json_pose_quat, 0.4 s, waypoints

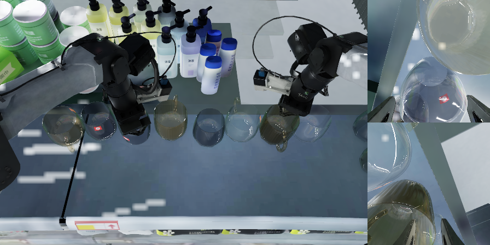R 389 -284 92, 12 7 -99, 90 -42 8, 34. L 362 115 84, 4 -8 -100, -91 -42 0, 92. Camera -6 -1 709, 49 -2 -87, -1 -100 2
{"right": {"position": [0.389, -0.284, 0.092], "rotation": [0.002, 0.839, 0.539, 0.070], "gripper": 0.034}, "left": {"position": [0.362, 0.115, 0.084], "rotation": [0.024, 0.842, -0.538, 0.039], "gripper": 0.092}}

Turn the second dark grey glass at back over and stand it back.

{"right": {"position": [0.392, -0.282, 0.162], "rotation": [0.019, 0.830, 0.535, 0.156]}, "left": {"position": [0.359, 0.116, 0.061], "rotation": [0.024, 0.842, -0.538, 0.029]}}
